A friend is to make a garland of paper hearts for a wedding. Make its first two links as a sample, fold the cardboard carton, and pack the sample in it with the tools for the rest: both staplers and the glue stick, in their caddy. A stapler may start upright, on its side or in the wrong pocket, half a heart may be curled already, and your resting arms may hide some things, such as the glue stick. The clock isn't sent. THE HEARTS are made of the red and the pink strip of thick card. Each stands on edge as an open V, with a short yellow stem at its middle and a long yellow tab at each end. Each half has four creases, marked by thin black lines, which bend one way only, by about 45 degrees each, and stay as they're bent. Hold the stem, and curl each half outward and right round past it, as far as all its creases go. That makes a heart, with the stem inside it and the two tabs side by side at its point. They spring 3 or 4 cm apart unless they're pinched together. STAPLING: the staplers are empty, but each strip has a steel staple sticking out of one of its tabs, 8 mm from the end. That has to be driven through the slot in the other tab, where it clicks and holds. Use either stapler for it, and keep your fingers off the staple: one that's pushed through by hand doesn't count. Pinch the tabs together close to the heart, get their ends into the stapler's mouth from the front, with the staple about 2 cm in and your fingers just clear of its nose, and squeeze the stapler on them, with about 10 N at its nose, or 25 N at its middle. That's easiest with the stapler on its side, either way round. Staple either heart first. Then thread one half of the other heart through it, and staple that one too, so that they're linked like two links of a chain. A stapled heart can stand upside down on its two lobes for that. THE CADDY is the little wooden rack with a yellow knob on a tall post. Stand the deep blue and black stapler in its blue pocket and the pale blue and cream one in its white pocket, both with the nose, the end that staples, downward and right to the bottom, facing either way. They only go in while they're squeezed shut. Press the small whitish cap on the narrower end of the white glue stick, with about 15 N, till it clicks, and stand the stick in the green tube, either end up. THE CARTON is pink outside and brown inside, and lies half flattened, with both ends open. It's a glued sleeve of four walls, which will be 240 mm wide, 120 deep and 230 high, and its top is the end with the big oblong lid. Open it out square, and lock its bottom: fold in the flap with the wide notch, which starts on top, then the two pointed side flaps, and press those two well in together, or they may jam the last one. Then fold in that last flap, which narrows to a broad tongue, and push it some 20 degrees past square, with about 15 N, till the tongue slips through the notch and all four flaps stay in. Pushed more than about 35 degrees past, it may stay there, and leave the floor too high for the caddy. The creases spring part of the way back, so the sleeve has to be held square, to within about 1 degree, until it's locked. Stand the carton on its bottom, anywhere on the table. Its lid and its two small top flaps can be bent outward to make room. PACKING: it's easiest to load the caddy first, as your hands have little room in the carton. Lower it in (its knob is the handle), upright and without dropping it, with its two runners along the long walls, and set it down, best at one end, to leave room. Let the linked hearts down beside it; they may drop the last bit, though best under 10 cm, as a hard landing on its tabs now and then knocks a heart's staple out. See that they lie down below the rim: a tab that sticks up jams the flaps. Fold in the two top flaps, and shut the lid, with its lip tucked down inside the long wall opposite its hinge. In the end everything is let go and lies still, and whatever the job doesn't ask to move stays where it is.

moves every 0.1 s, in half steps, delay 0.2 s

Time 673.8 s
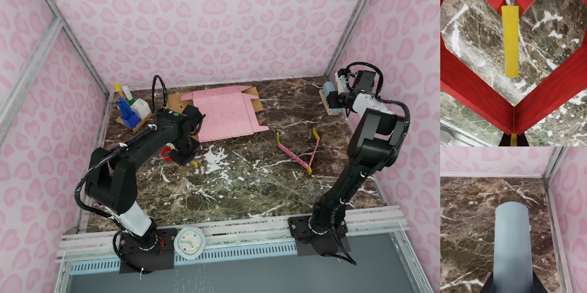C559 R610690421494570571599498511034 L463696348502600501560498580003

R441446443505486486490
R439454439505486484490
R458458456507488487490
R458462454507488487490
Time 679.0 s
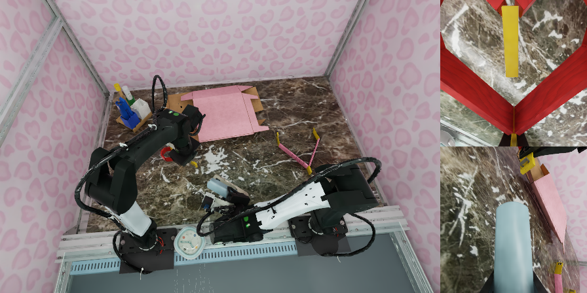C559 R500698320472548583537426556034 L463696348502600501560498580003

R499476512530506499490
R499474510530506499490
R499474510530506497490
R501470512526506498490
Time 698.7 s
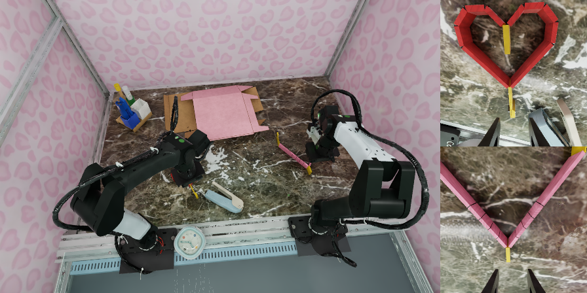C559 R584702353503600507599496515030 L466703330501600500587500549030

R494502477490498503500
R494502477490498503500
R494502477490500503500
R494502477490500503500
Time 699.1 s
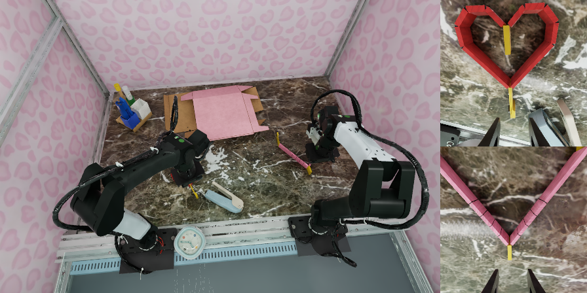C559 R583702352502600506599497515030 L466703330501600500587499550030

R494502477490500503500
R494502477490500503500
R494502479490500503500
R496502482492500503500
R497500488494500501500
R497500492
R499500492
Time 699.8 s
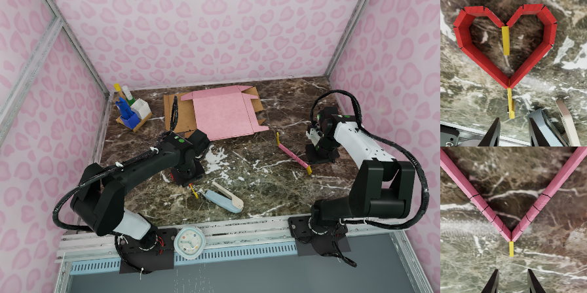C559 R583702350501600503599499515030 L466703330501600500587499550030

R499500494
R499500494
R499500494
R499500494
R499500494
R498500496
hold
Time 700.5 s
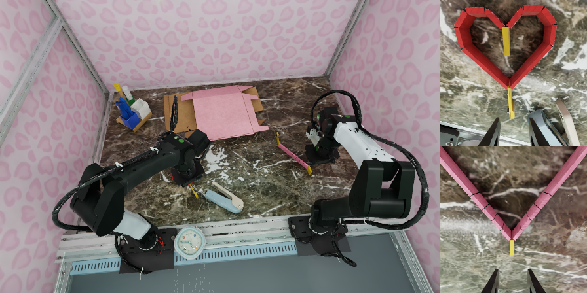C559 R583702350501600503599499515030 L466703331501600500587499550030

hold
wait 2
R498524498
R498544498
R500552498
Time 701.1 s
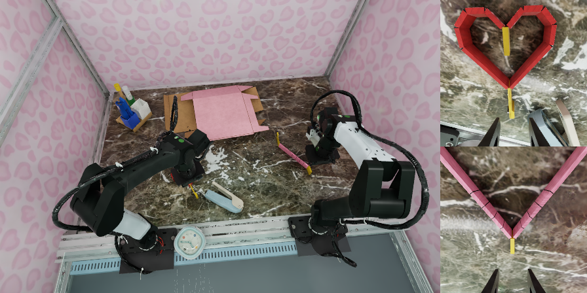C559 R583702349501600502599499515030 L466703331501600500587499550030

R501548506
R501536514506500501500
R501532516508498501500
R501526514506498501500
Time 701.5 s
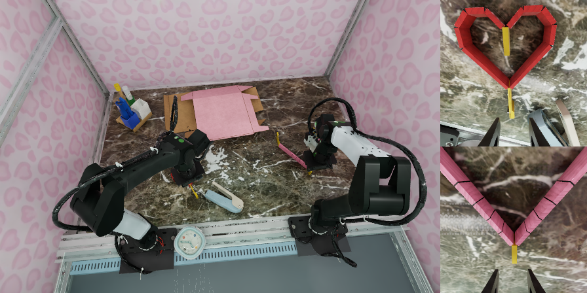C559 R583710347500600498599500515030 L466703331501600500587499550030

R501524512
R501516512
R501516508
R501518508
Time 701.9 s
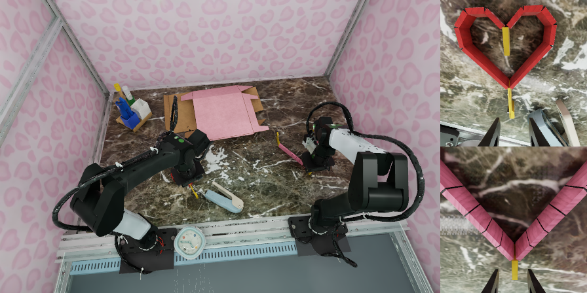C559 R583714347500600499599500516030 L466703331501600500587499550030

R501520506
R501516506
R501510506
R501504506504500500470
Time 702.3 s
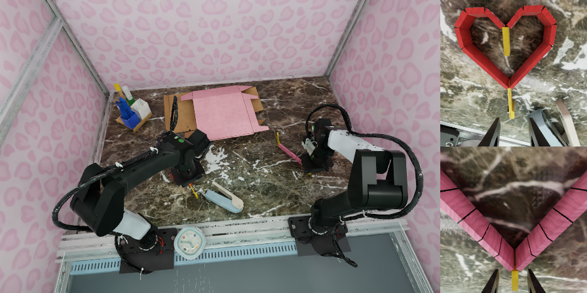C559 R583716348500600500599500516030 L466703331501600500587499550030

R502504504502500500470
R502504504502500500489
R502504504
R502502502
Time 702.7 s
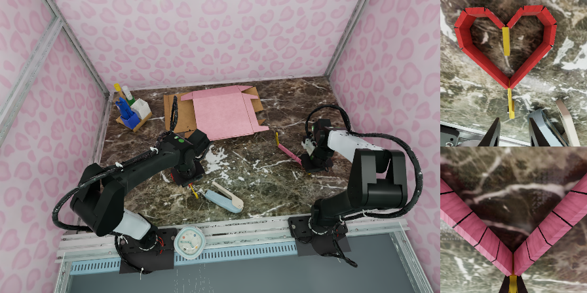C559 R582716348500600500599500516005 L466703331501600500587499550030

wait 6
R501438516512498499496 L541472540510510473500
R502374528520500500496 L581446579523520446500
R490352543528498504496 L607420606532530427491
R476360550529496511496 L619404615541540419491
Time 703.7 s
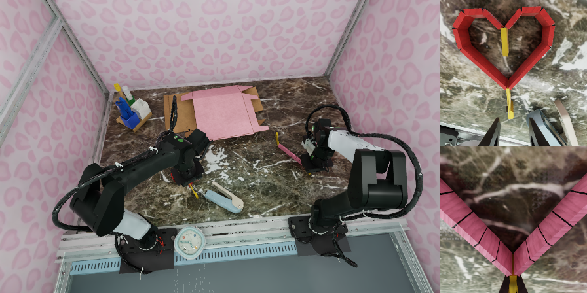C559 R583714348500600501599500516005 L467702332505600501587495550030

R452422544518490520496 L609394608549548422490
R434464548514486525496 L602384603555552424495
R408488564523480534496 L592368598562554427493
R391496581535478541496 L584350598572556430495
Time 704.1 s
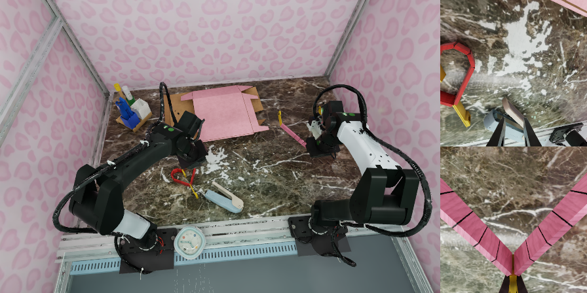C559 R580696356495599516599502517005 L478692347538591514584460535018

R377480596548474548496 L570336590580558435494
R369468599554472553496 L559326583588558437500
R361446598559468555496 L546320570593558444500
R355428596561464557496 L537316559599558448500
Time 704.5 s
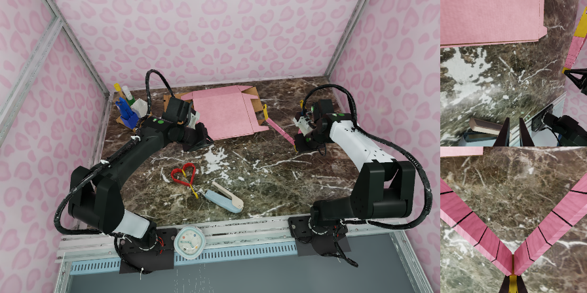C559 R566697365475593526594517530005 L486677361566571526572431505009

R351412579563460560496 L524314542604556455493
R350400565563456562496 L515312531610556459493
R350388541561450561496 L505318514613554466500
R351376525561446561496 L496318502617554470500
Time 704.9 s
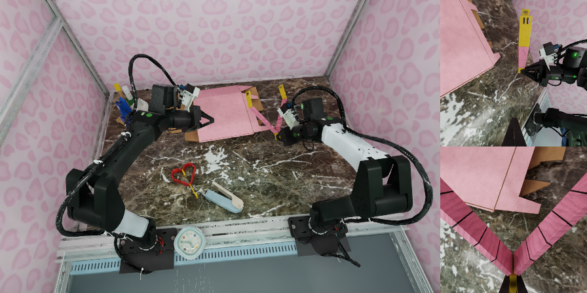C559 R547692375448576539581529551005 L488657370584543532553423465000

R356368500563442562496 L487326487618552476500
R361366478563438562496 L480332472620550480500
R374364451561432561496 L485352463618548486500
R383362434561430559496 L490368457613544490500
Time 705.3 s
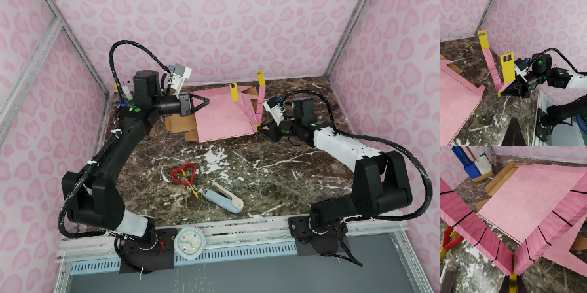C559 R527681377422550538557532576005 L484637374594518529534442426000

R399366411563426556496 L512386457603538493500
R413372394564424554496 L529402462593532496500
R438392400556434545496 L549426472569524496500
R457412412547446536496 L564446481548518498500
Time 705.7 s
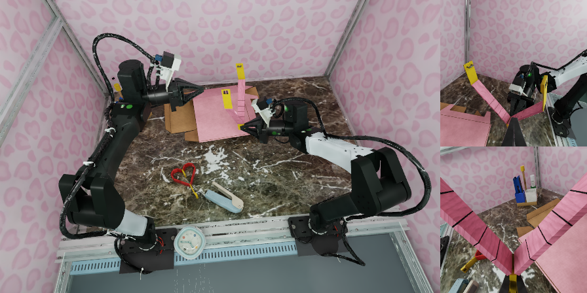C559 R510667367404520517521521595005 L482623371598503519519477405000

R477436442534466525496 L549482492528514498500
R487454465523480518496 L528508504514508499500
R492468481513490511496 L509508509512502499500
R491476487509494509496 L507506509512502499500
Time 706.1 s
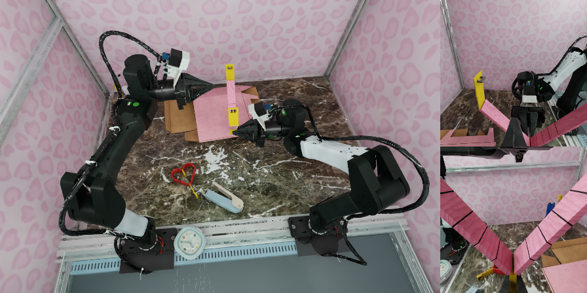C559 R504658356400504495495504600005 L490617367600500510510493401000

R491480491507494507496 L505500506512502499500
R493482491506496505496 L506496505514502499500
R493482493506496505496 L506498505514502499500
R493482493506496505496 L506498505512502499500
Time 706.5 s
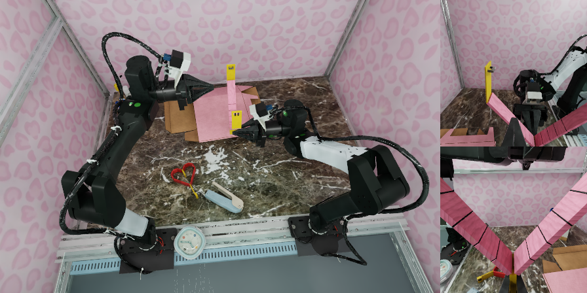C559 R504657355400502493493501600005 L490618368599500510510493401000

R493482493506496505496 L506498505512504499500
R492482495506498505496 L506498505512504499500
R492482495506498505496 L506498505512504499500
R492482495506498505496 L506498505512504499500
